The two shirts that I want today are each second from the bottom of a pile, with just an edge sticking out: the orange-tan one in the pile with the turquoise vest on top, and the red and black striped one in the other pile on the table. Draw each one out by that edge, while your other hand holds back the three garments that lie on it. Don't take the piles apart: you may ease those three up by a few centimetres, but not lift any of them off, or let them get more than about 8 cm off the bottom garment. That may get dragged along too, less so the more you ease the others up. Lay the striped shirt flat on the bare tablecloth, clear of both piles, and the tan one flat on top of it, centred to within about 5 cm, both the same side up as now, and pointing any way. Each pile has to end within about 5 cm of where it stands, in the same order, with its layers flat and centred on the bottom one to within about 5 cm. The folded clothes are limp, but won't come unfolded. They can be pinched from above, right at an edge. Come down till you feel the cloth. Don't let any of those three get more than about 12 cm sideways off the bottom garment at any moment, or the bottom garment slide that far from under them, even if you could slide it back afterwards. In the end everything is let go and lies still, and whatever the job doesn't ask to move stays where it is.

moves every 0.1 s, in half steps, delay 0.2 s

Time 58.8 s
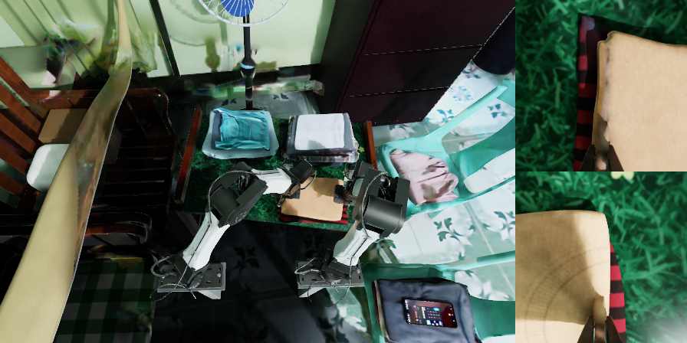C562 R582752355505594533599500484009 L525752361504594533599499489009

R497502496
R497502496
R497502496
R496502497
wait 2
R498500498498498500522 L498500498498502502522
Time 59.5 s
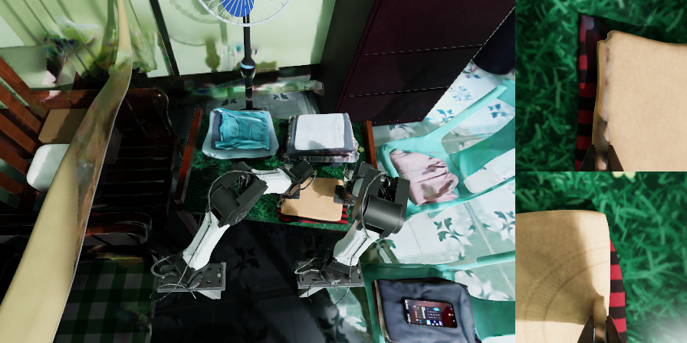C562 R582752355505594532599500484009 L525752361504594533599500488009

R498500498498498500522 L498500498498500500522
R500500498498500500517 L500498500500498498517
R499502496 L509498505501494492500
R499502496 L509496505501492492500
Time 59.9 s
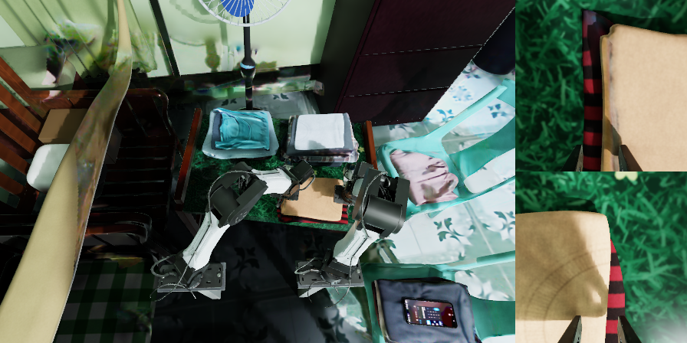C562 R582752355505594533599500486030 L524753360502595532599504484030

R499502496 L509496505501492492500
R499502496 L509496505501492492500
R499502496 L507496505501494494500
L505496505
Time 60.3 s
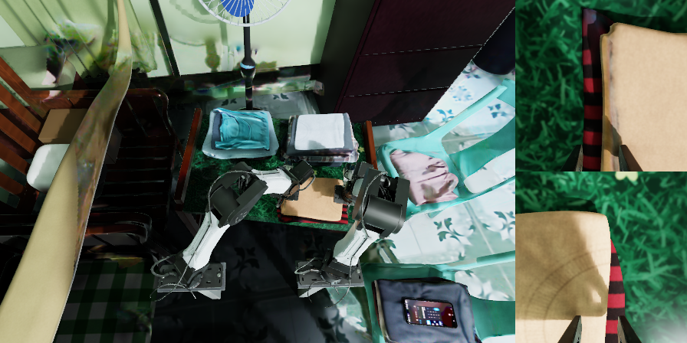C562 R582752355505594533599500486030 L524753360502595532599503485030

L505496505
R500492500 L505488505
R500482500 L505478505
R502458502 L505452505
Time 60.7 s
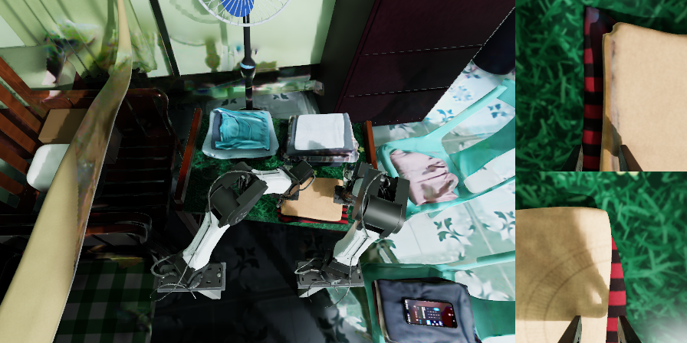C562 R581752354505595531599500485030 L524753360502595532599502487030

R502434502 L505426505
R505400507 L501384508
R506380503 L498348514507500495500
R509370495500500502509 L483318522511500493511
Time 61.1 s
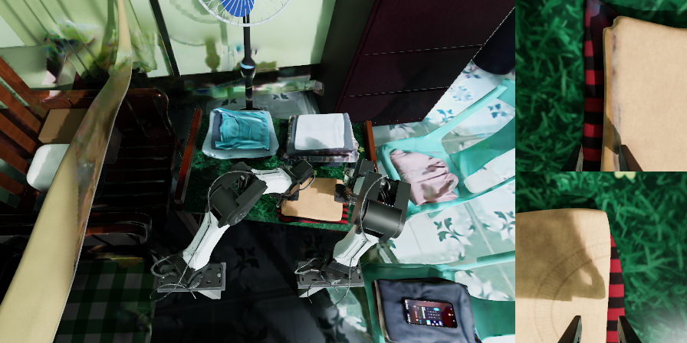C562 R582744355505595532599500485030 L523750358500596527599503487030

R510368483496500503509 L463312521513500494511
R513374476494500503515 L435326517510500499515
R516380472491498505511 L417342515508500503510
R512398471491496505511 L421366514506502503511
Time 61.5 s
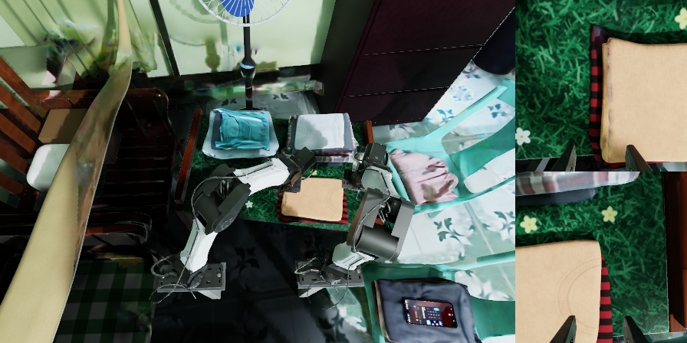C562 R585722359507593535599499484043 L521727358504595529599499487044

R508414473491496505506 L432382509506504503506
R500442474493494505505 L453406508508504501505
R497458475495494505500 L466424510508504501500
R496474481497496504500 L480440511510504499500
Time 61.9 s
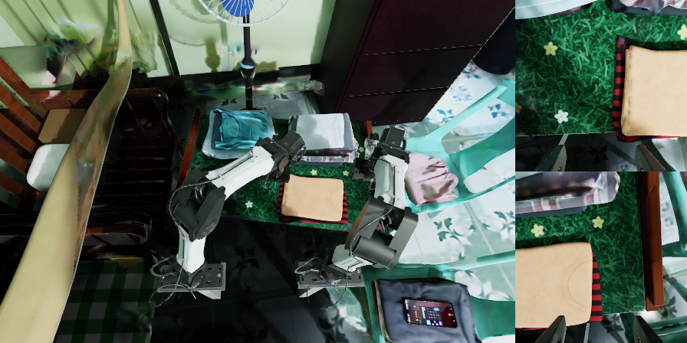C562 R588708358507594533599499484055 L511712359503596528599500488055

R496482487 L486450516510504499500
R497486494 L489452519512502498500
R498484498504496501500 L493450521515502496500
R500484500506496501500 L495450524515500494500
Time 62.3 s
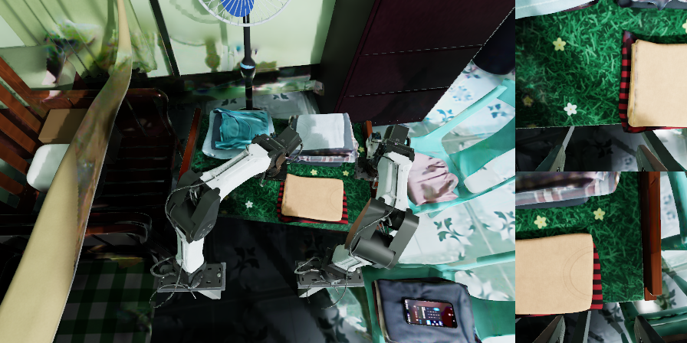C562 R588707355505595529599500484056 L509711357501597526599502487056

R500484500506496499500 L495450524515500494500
R502484502506498499500 L495456522515500496500
R502486502 L496472514510500497500
R502494502 L497490508
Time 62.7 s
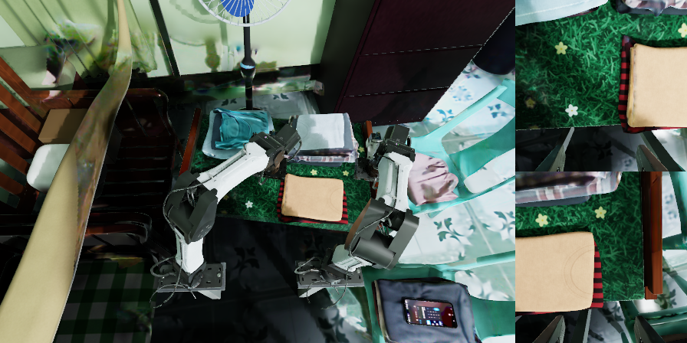C562 R587705355504595530599500485056 L509706359504595530599500487056

L497502504
L497504504
L499504504
L500504502
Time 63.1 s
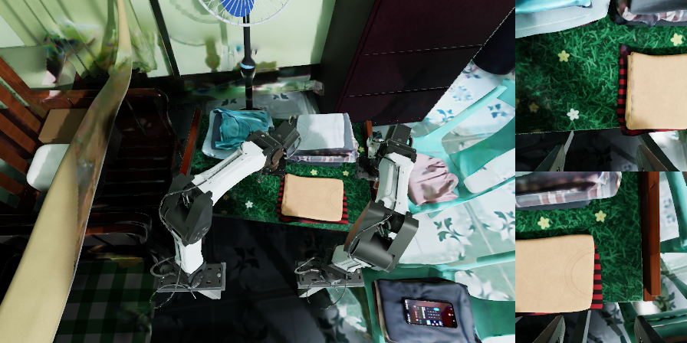C562 R588704355504595532599500485056 L508704360504595532599500486056

L502504502
L502506500
L502504500
L502504500
L502504500
L502504500
L500504500
L500504500
L500504500
L500506500
L500506500
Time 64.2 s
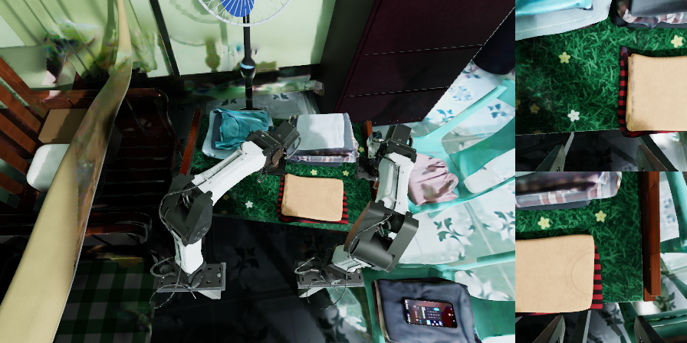C562 R588704356504595532599500485056 L508704360504594533599500487056

L500504500
R495508493 L500504498
R487514488496498501500 L500504498
R471534472492498503500 L500504498
R457548458486496502500 L500504498
R438572437480496501500
R427584428476496501500
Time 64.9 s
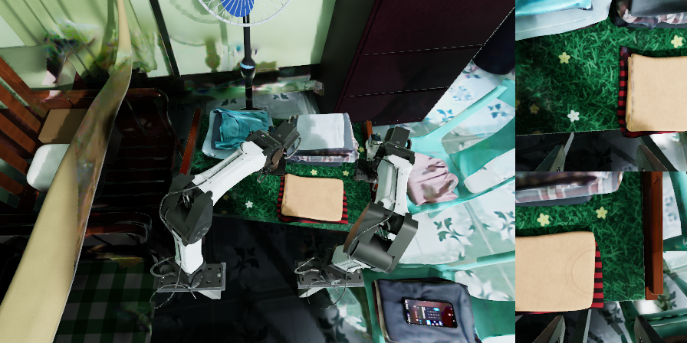C562 R585709352503596529599501486056 L508705360504594532599500487056

R420596419474498500500
R420600417472498500500
R422600419472500498500
R426598421470500498500
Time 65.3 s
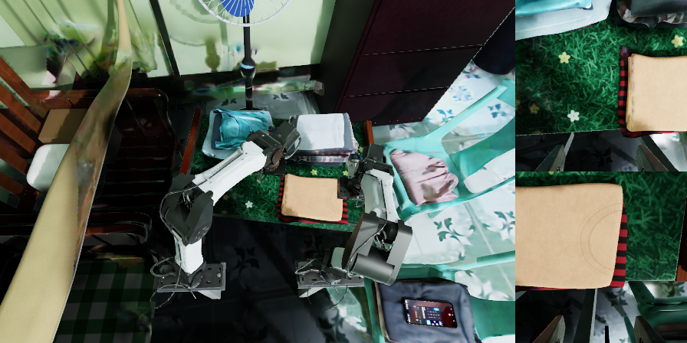C562 R571723339499599515600502492056 L508705360504595532599500487056

R438590433476504497496
R451584445480506497500
R463588459486508496500
R470592470492508497500
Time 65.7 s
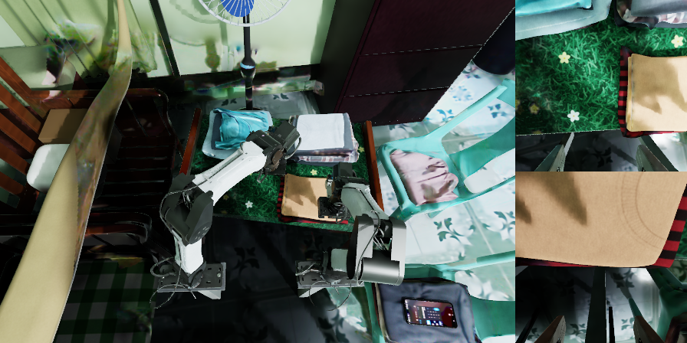C562 R559738328498600502600502496052 L508705360504595532599500487056

R480594483499506496500
R486592498503506496500
R494572517506506497500
R496554530506504497500
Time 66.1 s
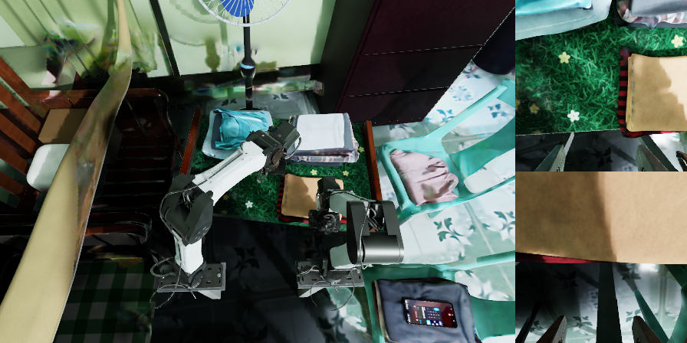C562 R554753322498600496600502494052 L508705360504595532599500487056

R500530542508502497500
R502516543
R502506547
R504502543
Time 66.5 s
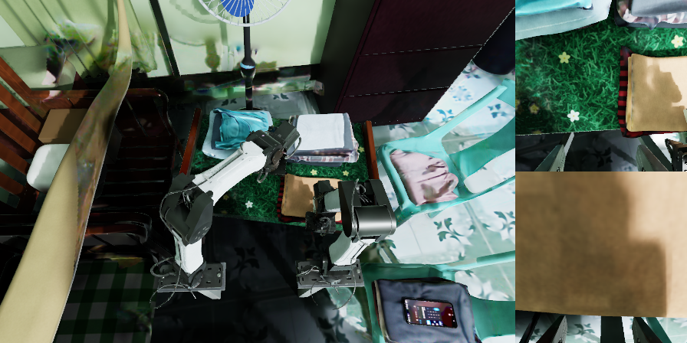C562 R553759326498600499600502493052 L508705360504595532599500487056

R505502537
R506502531
R505500507
R504496497
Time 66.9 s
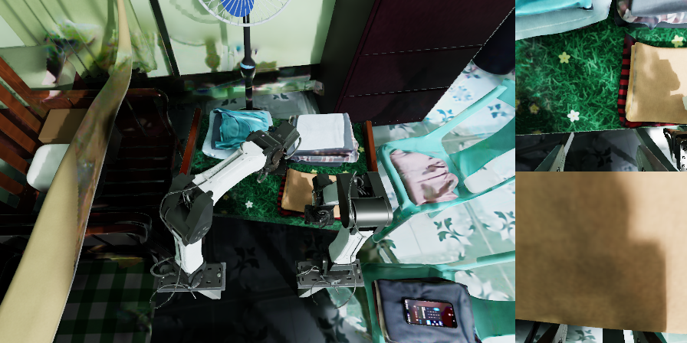C562 R553759332498600498600502493052 L508705360504595532599500487056

R503476490
R504456482
R508420489
R511400481493500495500
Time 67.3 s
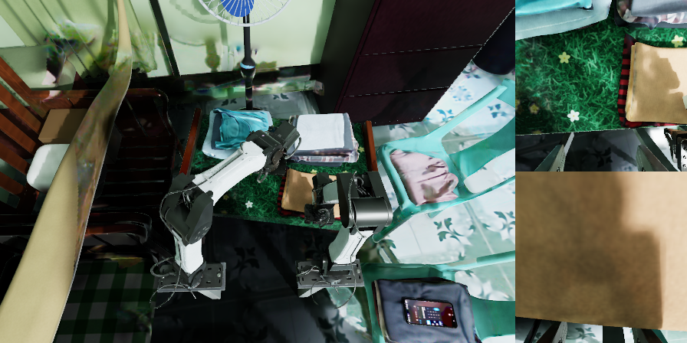C562 R553756333498600502600502493052 L508705360504595532599500487056

R526382487491502495500
R539372493495502495500
R555376495497502494500
R559382498499500494500
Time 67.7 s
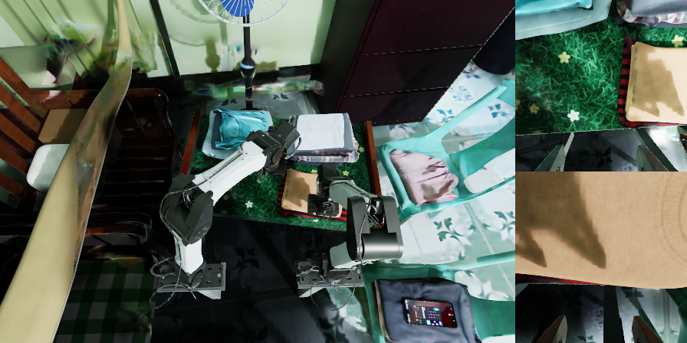C562 R556737339498599511599503490052 L508705360504595532599500487056

R553402497499498494500
R545418498499498496500
R527446492496496497500
R517464490494494497500
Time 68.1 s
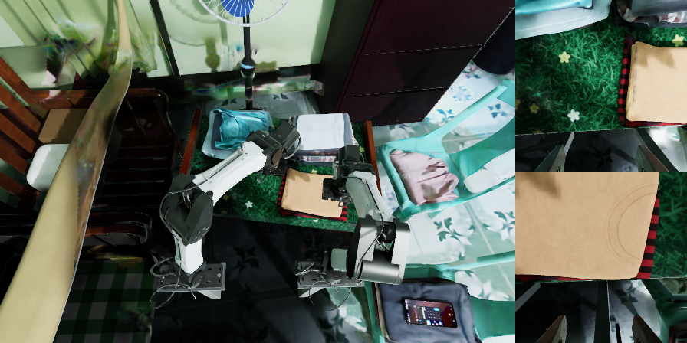C562 R565719343501598519599502487052 L508705360504595532599500487056

R506482487492494499500
R504490488494496499500
R501494490494496499500
R501496492
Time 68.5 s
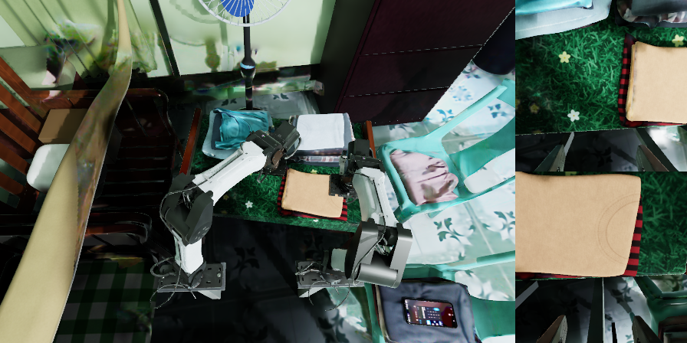C562 R567715343501598518599501488052 L508705360504595532599500487056

R501494494
R501494494
R501496496
hold
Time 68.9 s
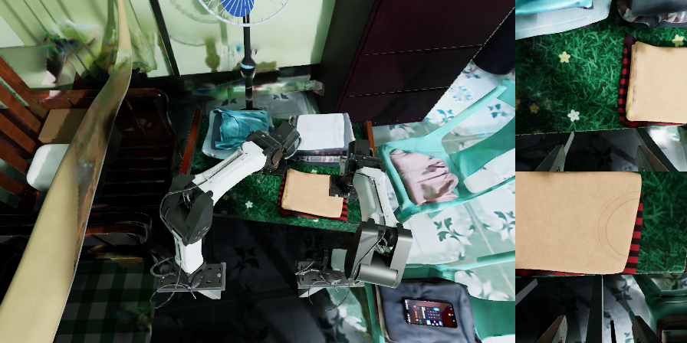C562 R567715342501599517599501489052 L508705360504595532599500487056

hold
hold
hold
hold
